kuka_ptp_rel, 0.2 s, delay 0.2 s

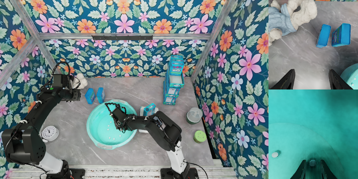R joints 51 116 68 -11 16 25, 330 25 17, 52 20 -83, 37 -93 0, 26. L joints 0 91 78 -42 0 0, 415 306 195, 57 0 -82, 0 -100 0, 61. Camera -112 -61 905, 63 -1 -78, -1 -100 0

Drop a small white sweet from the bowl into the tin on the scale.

R: GRIP(26.5)
L: GRIP(60.4)
